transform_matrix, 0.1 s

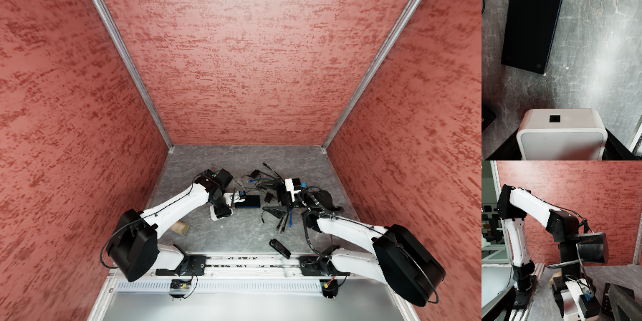R 192 -35 297, 1 98 20, 100 -1 -2, 91. L 221 124 106, 5 -23 -97, -96 -27 1, 69. Camera -54 59 800, 64 -1 -77, 0 -100 1
right matrix: 0.019 1.000 0.010 0.192 -0.200 -0.006 0.980 -0.035 0.980 -0.020 0.200 0.297; gripper: 0.091
left matrix: 0.264 -0.963 0.055 0.221 -0.936 -0.269 -0.227 0.124 0.233 0.009 -0.972 0.106; gripper: 0.069

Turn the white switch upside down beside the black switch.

right matrix: 0.018 1.000 0.010 0.192 -0.200 -0.007 0.980 -0.035 0.980 -0.019 0.200 0.297; gripper: 0.092
left matrix: 0.230 -0.973 0.031 0.211 -0.908 -0.226 -0.352 0.114 0.349 0.053 -0.936 0.141; gripper: 0.054
